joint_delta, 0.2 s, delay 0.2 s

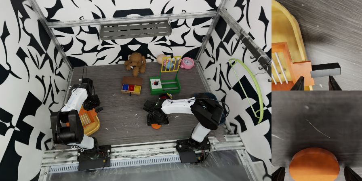R joints 53 95 49 -44 0 52, 155 -99 19, -1 0 -100, 1 -100 0, 85. L joints -2 85 61 -60 0 -21, 269 306 106, 9 0 -100, 37 -93 3, 34. Camera -181 50 940, 56 -3 -83, -8 -100 -2

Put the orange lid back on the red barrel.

R500500500500500500501 L610422456438507509499
